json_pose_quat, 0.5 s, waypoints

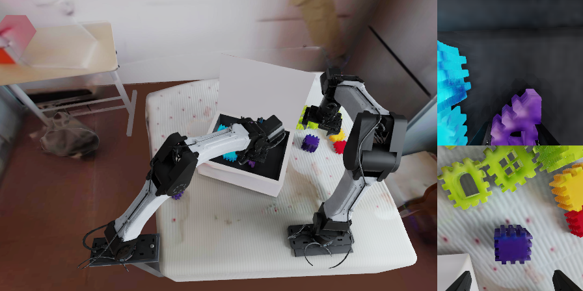R 346 -365 98, 8 -5 -100, -44 -90 1, 79. L 294 -126 38, 30 -10 -95, -40 -92 -3, 41. Camera -172 22 865, 53 -3 -85, -7 -100 -1
{"right": {"position": [0.346, -0.365, 0.098], "rotation": [0.013, 0.973, -0.228, 0.044], "gripper": 0.079}, "left": {"position": [0.294, -0.126, 0.038], "rotation": [0.020, 0.965, -0.205, 0.161], "gripper": 0.041}}

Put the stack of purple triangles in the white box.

{"left": {"position": [0.308, -0.103, 0.027], "rotation": [0.030, 0.964, -0.203, 0.171], "gripper": 0.028}}
